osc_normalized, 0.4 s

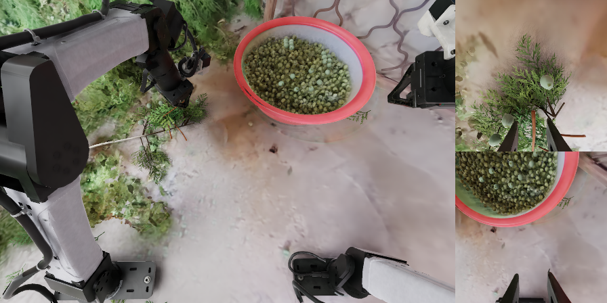R 278 -297 274, 39 1 -92, 1 -100 -1, 28. L 423 112 77, 11 -12 -99, -75 -66 0, 27. Camera 54 -4 564, 41 -1 -91, -1 -100 1

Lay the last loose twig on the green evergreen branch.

[0.000, 0.000, 0.000, 0.000, 0.000, 0.000, 0.38, -0.204, 0.226, 0.402, -0.072, -0.085, 0.186, 0.39]
